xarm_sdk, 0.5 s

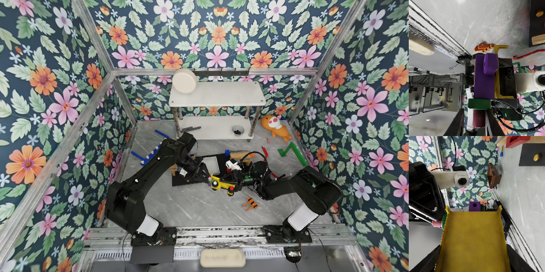R 192 -7 163, -11 99 -5, 1 -4 -100, 68. L 189 63 218, -28 -69 -66, 92 -38 0, 25. Camera -125 84 908, 63 -1 -78, -2 -100 0
right.set_servo_cartesian([192.3, -7.5, 162.8, -92.6, -0.2, 6.3])
right.set_gripper_position(611)
left.set_servo_cartesian([188.6, 63.5, 218.3, 179.6, 48.6, 67.2])
left.set_gripper_position(229)

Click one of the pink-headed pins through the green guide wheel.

right.set_servo_cartesian([190.6, -8.4, 158.4, -93.1, 0.8, 6.6])
right.set_gripper_position(463)
left.set_servo_cartesian([193.4, 87.4, 236.2, 181.0, 46.8, 67.8])
left.set_gripper_position(239)
